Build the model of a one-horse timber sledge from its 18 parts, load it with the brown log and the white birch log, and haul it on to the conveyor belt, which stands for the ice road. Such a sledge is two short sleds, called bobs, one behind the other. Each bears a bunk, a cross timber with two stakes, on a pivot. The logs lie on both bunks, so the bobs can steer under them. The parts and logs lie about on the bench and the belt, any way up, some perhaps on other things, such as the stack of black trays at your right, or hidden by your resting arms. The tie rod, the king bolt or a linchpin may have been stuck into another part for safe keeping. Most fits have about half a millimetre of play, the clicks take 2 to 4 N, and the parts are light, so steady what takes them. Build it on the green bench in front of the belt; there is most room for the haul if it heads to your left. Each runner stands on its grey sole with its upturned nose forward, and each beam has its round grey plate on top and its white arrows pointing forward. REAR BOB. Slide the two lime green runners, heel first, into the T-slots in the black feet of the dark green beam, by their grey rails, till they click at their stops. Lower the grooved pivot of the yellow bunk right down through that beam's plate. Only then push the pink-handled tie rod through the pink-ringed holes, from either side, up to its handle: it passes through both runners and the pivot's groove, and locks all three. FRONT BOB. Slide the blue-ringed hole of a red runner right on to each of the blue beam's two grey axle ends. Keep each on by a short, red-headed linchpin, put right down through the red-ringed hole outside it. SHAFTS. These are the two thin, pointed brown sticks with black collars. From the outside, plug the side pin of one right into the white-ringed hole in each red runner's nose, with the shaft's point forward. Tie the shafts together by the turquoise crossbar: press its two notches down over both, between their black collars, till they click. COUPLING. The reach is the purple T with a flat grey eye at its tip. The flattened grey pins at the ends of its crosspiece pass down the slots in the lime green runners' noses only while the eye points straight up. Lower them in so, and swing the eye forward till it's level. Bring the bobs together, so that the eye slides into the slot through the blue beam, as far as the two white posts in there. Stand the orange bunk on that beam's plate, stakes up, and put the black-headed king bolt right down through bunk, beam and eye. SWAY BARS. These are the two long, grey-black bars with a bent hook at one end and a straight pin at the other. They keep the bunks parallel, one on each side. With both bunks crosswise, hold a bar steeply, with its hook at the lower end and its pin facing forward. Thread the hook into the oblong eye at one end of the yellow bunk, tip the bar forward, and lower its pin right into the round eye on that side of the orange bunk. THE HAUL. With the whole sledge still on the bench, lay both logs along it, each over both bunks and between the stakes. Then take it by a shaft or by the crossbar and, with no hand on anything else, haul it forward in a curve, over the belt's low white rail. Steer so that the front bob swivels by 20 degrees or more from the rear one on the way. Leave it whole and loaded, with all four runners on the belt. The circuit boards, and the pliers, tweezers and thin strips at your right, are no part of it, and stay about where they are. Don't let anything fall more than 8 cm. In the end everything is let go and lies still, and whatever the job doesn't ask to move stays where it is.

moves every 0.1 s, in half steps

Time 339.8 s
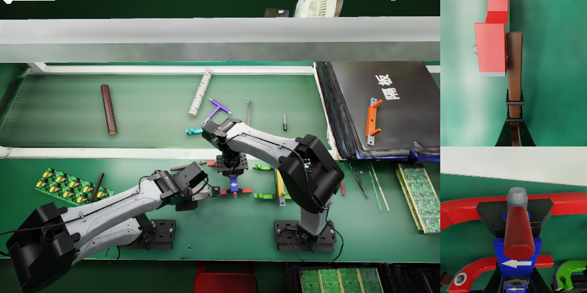C567 R509684295509597476599494513026 L472691278514599504510502400008

hold
hold
hold
hold
L494500496498500502514
L490500490496500506514
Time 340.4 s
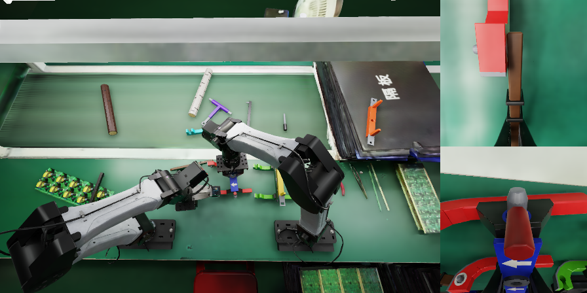C567 R509684295509597476599494513026 L472691278513599503510502400009

L488488493496500504512
L490474492
L496462498500500498500
L500454502504500496500
L500466498
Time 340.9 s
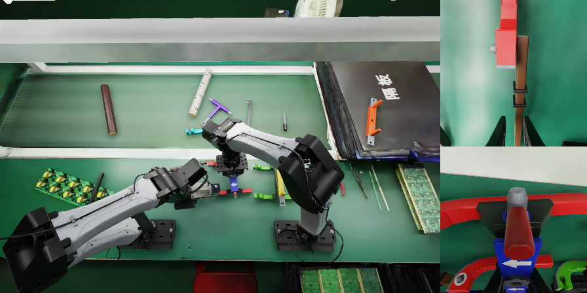C567 R509684295509597476599494513026 L473686279514599505511504401021

L496482494
L492496490
L494498490
L496498492
L496498494
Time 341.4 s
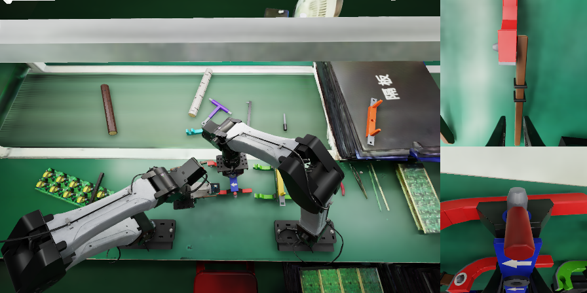C567 R509684295509597476599494513026 L472685279513599505511504401021

L498496494
L500498496
hold
hold
hold
R506498496498500496519
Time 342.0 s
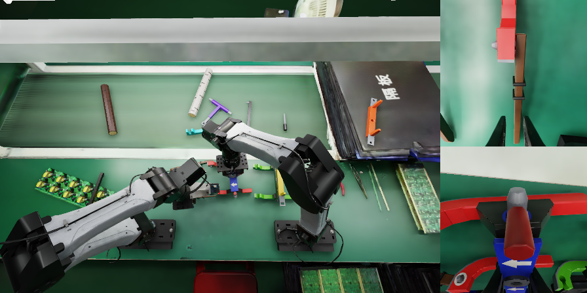C567 R509684295509597476599494513026 L472684279513599505511504401021

R512496489496500494519
R512476493496500494518
R510458496496502494500
R500442506498502498500
R494438510502502502500
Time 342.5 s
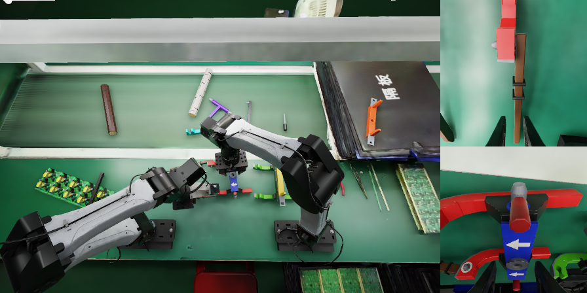C567 R508679296509597476599494513044 L472684279513599505511504401021

R500454504
R508472498
R514482493
R510484496
R508486498
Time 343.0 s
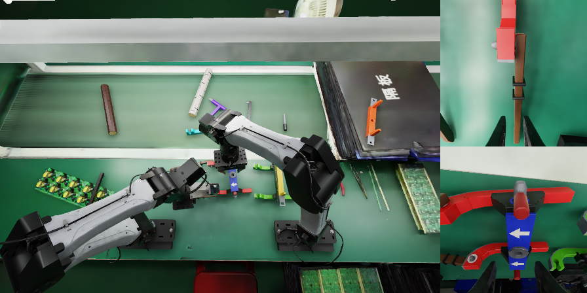C567 R508676297509596475599494513044 L472684279513599505511504401021

R506486498
R504486498
R504488500
R502494500
hold
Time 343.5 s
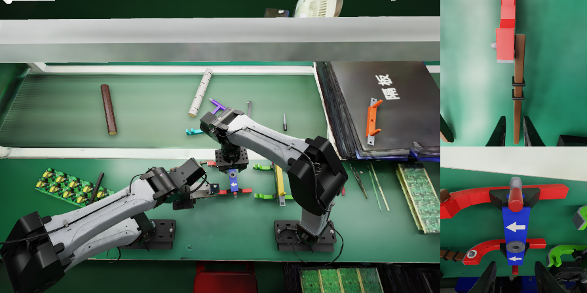C567 R508674297509597476599494513044 L472684278514599505511503401021

hold
hold
R495498516504484506500 L504488508493492486511
R489494533509470514500 L511474518487484473511
R484490549513456519500 L517462527482476461506
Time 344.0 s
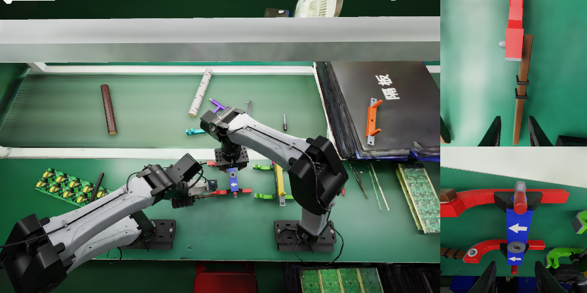C567 R508674299507597477598498519044 L471683280519598502518498402031

R483488557517450521500 L529452531482476455500
R481490561519446523500 L535446530484478451500
R479492561521444523500 L535444530484478451500
R479492561521444523500 L533444531484478451500
R477490563521444523500 L536440534484478451500
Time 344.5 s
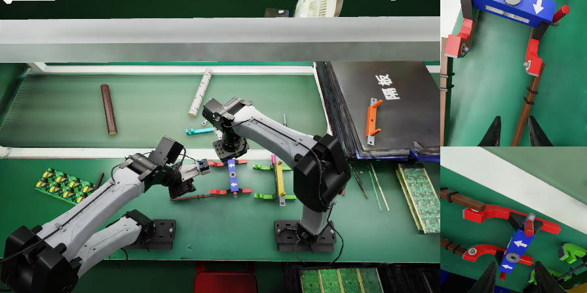C567 R506671308498599486588508547044 L475676286544590497534480408031

R475490565523444525500 L536440536484476449500
R473492565523444525500 L536440538484474449500
R471498563521444525500 L534440541484472449500
R467498564521444525500 L534436545484472449500
R465506564521442527500 L532434551484470449500
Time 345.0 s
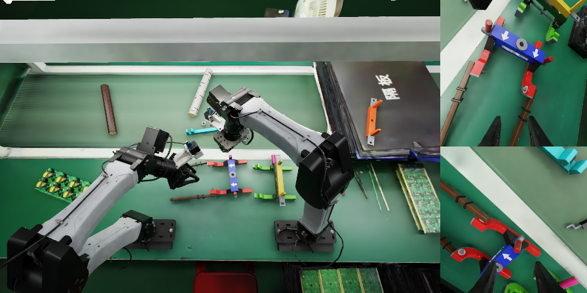C567 R504668318489599495571511570044 L478668292565576498542462418031

R463516562521442527500 L530432553484470449500
R465526562519442525500 L528430555486468449500
R463530562519442525500 L526430555488468448500
R461532562519444527500 L524430555488468448500
R463534560519444527500 L522432553486470449500
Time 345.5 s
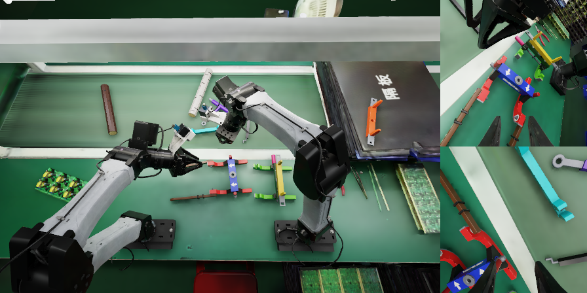C567 R501670330475597500541511591044 L482658303584554508545440434031

R463536558519444527500 L518430551486470449500
R463538558519444527500 L516426551490470448500
R463540558519446527500 L516424549492470450500
R464540556519446529500 L516420547494470450500
R464540554517446529500 L514418549494470450500
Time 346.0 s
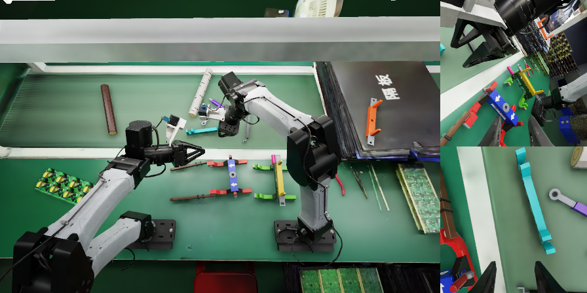C567 R498676340462593499512506599044 L485650311592532522539422451031

R466538550517446527500 L512420546494470450500
R470530535513458521500 L508430536498478462500
R473528527511468518500 L505438532501480468500
R477526525507476516500 L503446530503482472500
R479528529505482514500 L503460524501482476500
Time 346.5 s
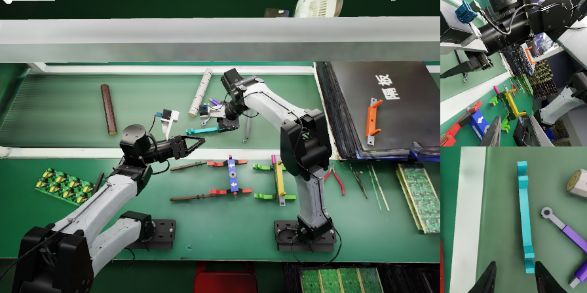C567 R495679347454589496491499600044 L486642316593515532528412461031

R483530527505486512500 L503466522501484478500
R487530521502488510500 L501464520503484482500
R485526515500490510500 L499468518505486484500
R485522513500492508500 L503476516499486484500
R486522507498494506500 L509486514495488482500
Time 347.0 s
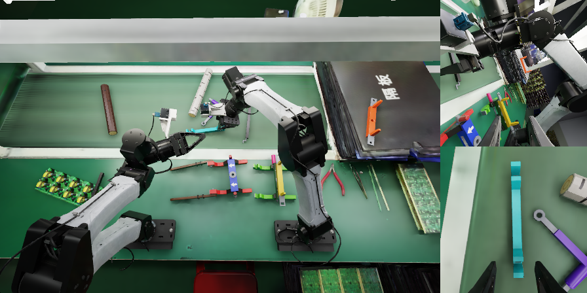C567 R495681350452588496486497599044 L487640318592508537522408466031

R488522505498496506500 L511490514493488482500
R488522503498496506500 L505486512497490486500
R488524501496496506500 L498478510504490490500
R490522502 L496476508510492492500
R494514502 L498480506510492494500
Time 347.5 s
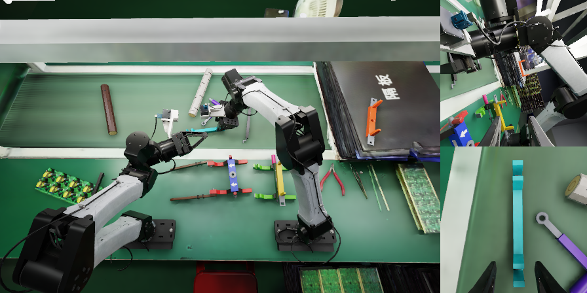C567 R494684350451587494485498599044 L488640319592506539518406472031

R496502504 L498482504508494496500
R496492504 L498486504506496498500
R498492504 L498490504506498498500
R500494502 L500492502
R500496500 L500494500
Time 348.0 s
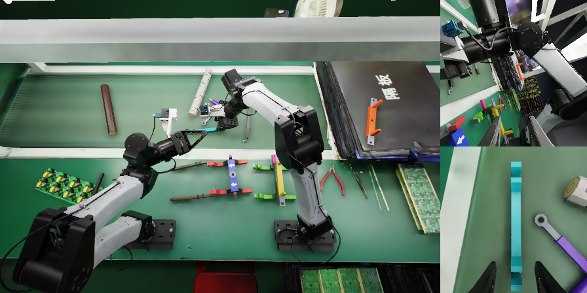C567 R493684350449586494484498599044 L488638320591502542517407469031

hold
L500504500
L500506500
L500506500
L500506500
L500504498
hold
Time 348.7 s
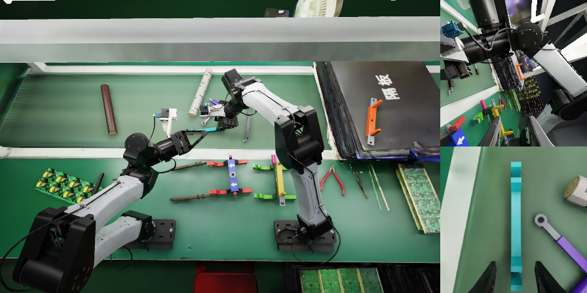C567 R493684350449586494484498599044 L488638320591502542517407469031

hold
hold
hold
R494512502504502500490
R488524505504502500490
R484532507506502500494
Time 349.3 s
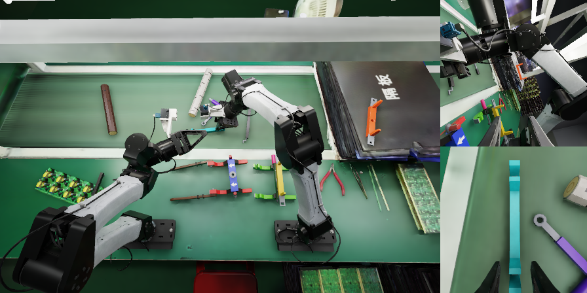C567 R493685351449586495485496599035 L488638320591502542517406469031

R488534507
R490538500500502498500
R492542494
R492542492496500494500
R493548488494500494500
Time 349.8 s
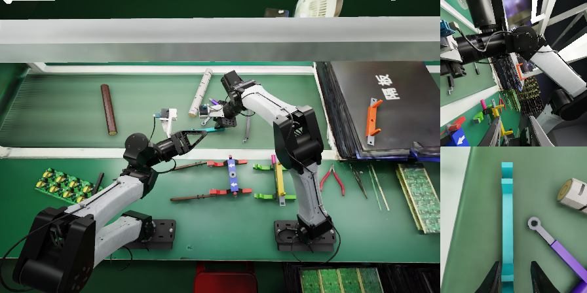C567 R491687352447585498485493599035 L488638320591503542517406469031

R495552486494500494500
R497554486494500492500
R497548488494500492500
R498542490494500494500
R500538490494500494500
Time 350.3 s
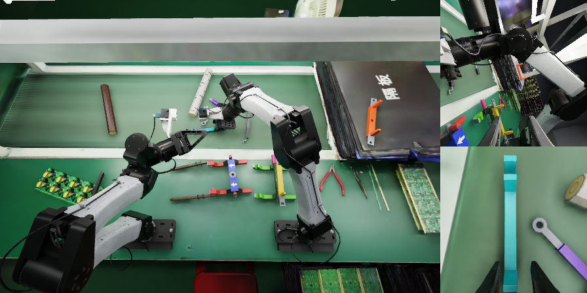C567 R491689352448585497485494599035 L488638320591503542517406469031

R500534490496500494500
R500532490496500494500
R500532490494500494500
R500530490494502494500
R502522492496502496500
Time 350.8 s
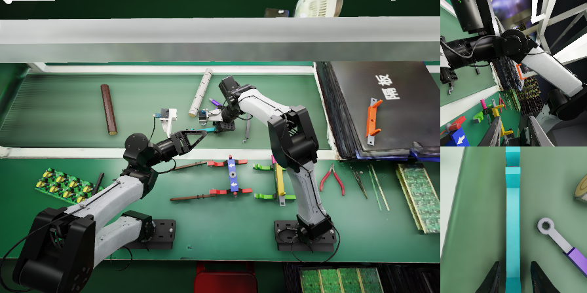C567 R491693351449586496485496599035 L488638320591503542517406469031

R502508496
hold
R498494504
R498494504
R500494502
R500494502
R498494502
R500494502
R500496502
R500496502
R500496502
R500496502500500500466
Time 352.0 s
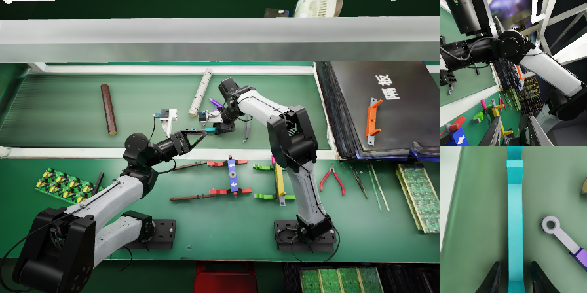C567 R491694350450587495485497599025 L488638320591503542517406469031

R500496502500500500466
R500496502500500500486
R500496502500500500488
R500496502500500500488
R500496502500500500488
R500496502
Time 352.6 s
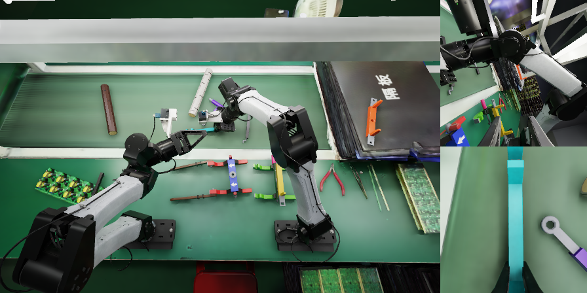C567 R491694350450587495485497599013 L488638320591503542517406469031

hold
hold
hold
hold
R496472496494504508490 L503486514493490488500
R492442492489510515490 L505470528489482476500
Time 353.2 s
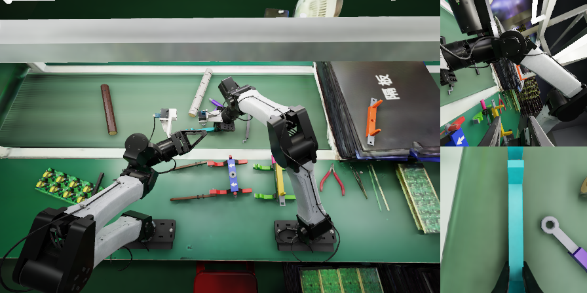C567 R491693350450586494486498599014 L488638320590502543516406470031

R488438491489510517490 L505470528489482474500
R487426487483516525490 L506466536487480469500
R491416484479522531490 L506460540486478465500
R497416480472526537490 L505464532491482470500
R499424472468528539490 L499468522495488478500
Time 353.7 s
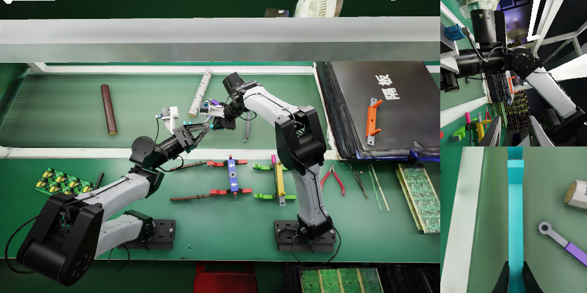C567 R490683347439579491497509600014 L490635325585493552505402480031

R495430472466528540490 L495470516499492486500
R493432472466528542490 L499478512502496490500
R489428476468528543490 L500482510502498492500
R491424478470528543490 L500482508502498494500
R491420480472528543490 L500486506
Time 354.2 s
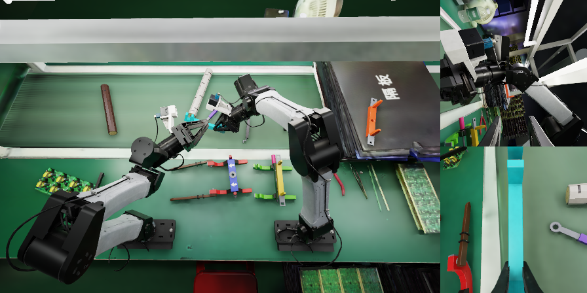C567 R491675342424564490513531594014 L489633326583490554501402481031

R491418482472528545490 L502488504
R491416484472526545490 L502492502
R491416486472526545490 L502496502
R493414488474526545490
R495414486474526545490
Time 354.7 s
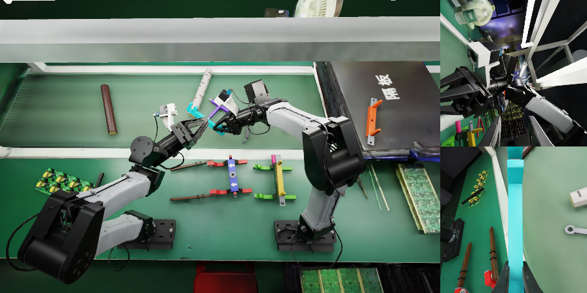C567 R491666337411545495522553582014 L489631327583489555500402479031

R497410486476526545490
R499408486478526545490
R499408484478526545490
R501408482480526543490
R503412482480526543490
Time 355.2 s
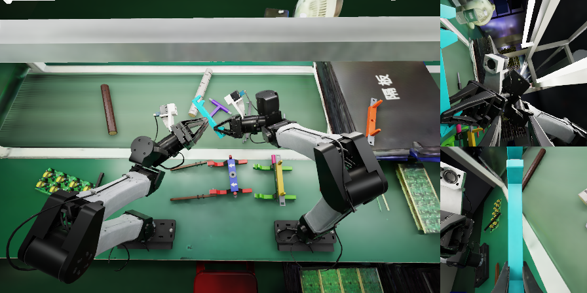C567 R491657331404526506524574563014 L489631327583489555500402479031

R503412482480528543490
R505414484480530543490
R505416484480532543490
R505414484480534543490
R509414486480536543490
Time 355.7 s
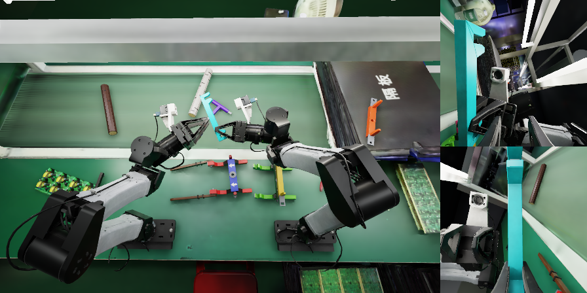C567 R492649326403510520517590541013 L489631327583489555500402479031

R511414487480538541490
R514420489482536541490
R514432495489530533490
R512444495495522526490
R512454493499516520490
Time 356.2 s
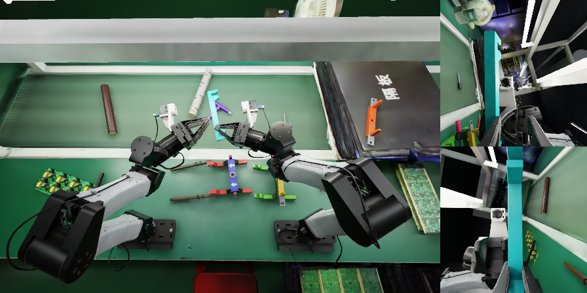C567 R492641324406500535509597525013 L489631327583489555500402479031

R509458486503512518490
R507462482505510516490
R505462480507510516490
R505462482507508514490
R507464484509508514490
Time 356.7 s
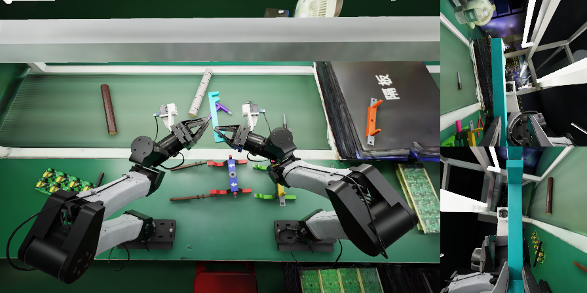C567 R492638321407497537505598520013 L489631327583489555500402480031

R510466490509508512490
R510474492510506510490
R510476494510506508490
R508476494510506508490
R508476494510504508490
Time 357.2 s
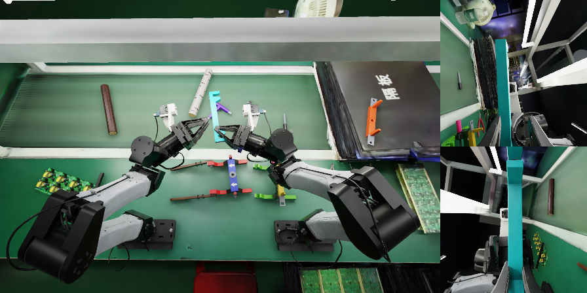C567 R492637321408496539504598520013 L489631327583489555501402480031

R508476494510504508490
R506478494510504508490
R504482496510502506490
R502486498506502504490
R502492500
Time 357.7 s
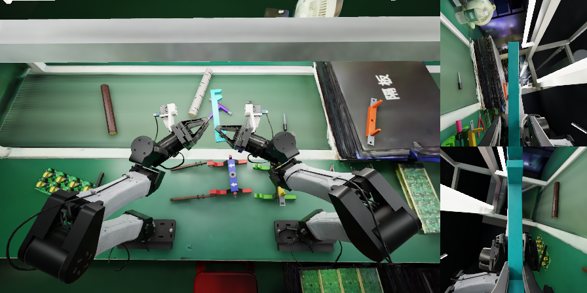C567 R493635320409491540501597524014 L489631327583489555501402480031

hold
hold
R500504500
R500504500
R500506500
R500504500
R500504500
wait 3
L510498510
L519496517500498500500
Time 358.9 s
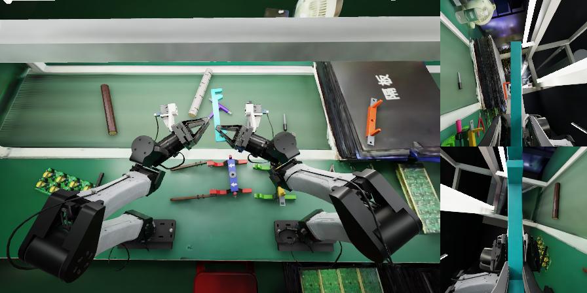C567 R493634320409491540501597524014 L490632327583489554501402480031

L523494521
L519492519
L515494517
L513494515
L513496513
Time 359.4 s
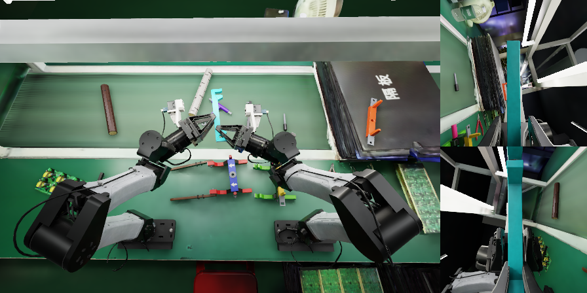C567 R493635320409491540501597524014 L495630330584489553500402479031

L509496512
L509498512
L509498514500498500500
L505498512
L502498508
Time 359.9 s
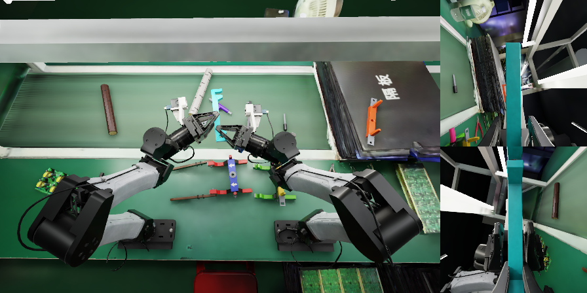C567 R493635320409491540501597524014 L497630331584489554501402480031

L498498504
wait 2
L498498502
L498498502
hold
L500498502502498500468
L500498502502498500468
L500498500500500500487
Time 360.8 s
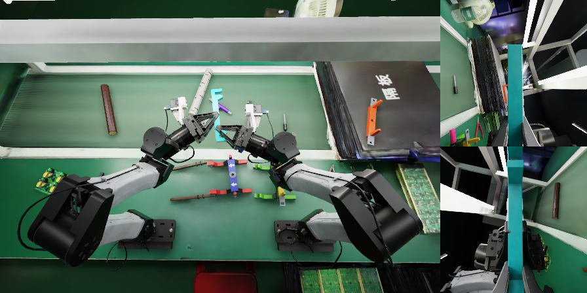C567 R493634320409491540501597524014 L497630332583489554501402480014

L500496500502500500487
L500496500502500500487
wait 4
R498500498500498500514
R498500494502496500514
R510502492502496500512
R520504489
R523504487
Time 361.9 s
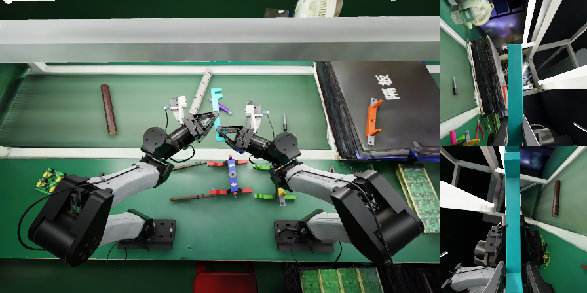C567 R494635318408492538501597524026 L497630332583489554501402478014

R520500491
R516498491
R516500493500500502500
R520504493
R520502495498502502500
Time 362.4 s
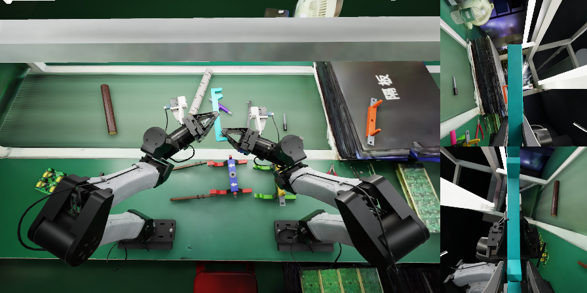C567 R497635317408491539501597525026 L497630332583489554501402478014

R520502495
R514500495
R510502498
R504502498
R504500498
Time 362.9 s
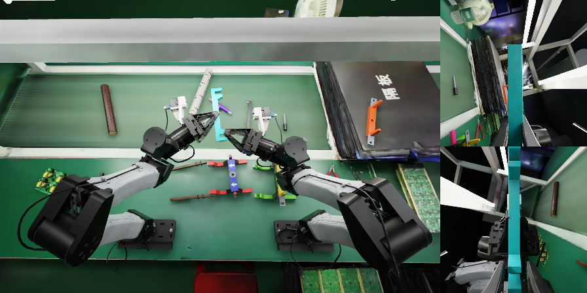C567 R499635317408491539501597526026 L497630332583489554501402479014

R504502498
R504502500
hold
hold
hold
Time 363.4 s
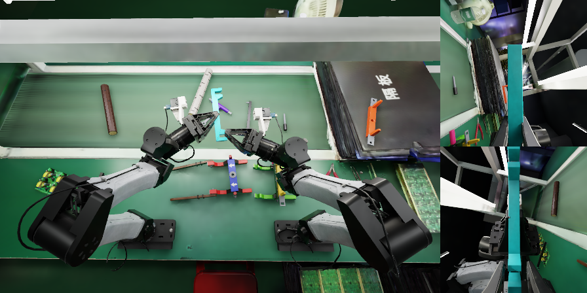C567 R499635317408491539500597525026 L497630332583489554501402479014

hold
hold
R500514496495498484532 L489526484495498514490
R502526490489494470532 L481550469489496531490
R502526490491494470517 L481552469489496531490
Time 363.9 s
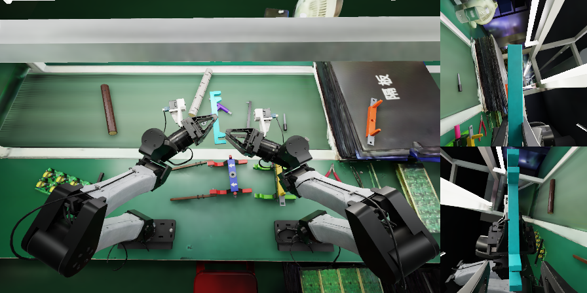C567 R500635315408496538505597523057 L496631329583494555506402480014

R498534492486492465500 L476570465486494539490
R496550492480490457500 L474596463478494547490
R498546494482492463500 L479594467478494543490
R499544488484490459500 L474596463478494545490
R501554484480488455500 L470604459476492551490
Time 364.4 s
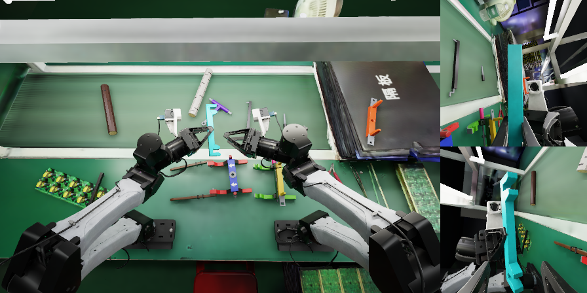C567 R500641314408517534524596516057 L492639322581513557525404486014

R501544486484490463500 L472596465478494543490
R503542480484488461500 L466596457478492547490
R505550476482488455500 L460604456476492553490
R503536480486490463500 L466590461480494545490
R505540480484490459500 L460590458480492547490
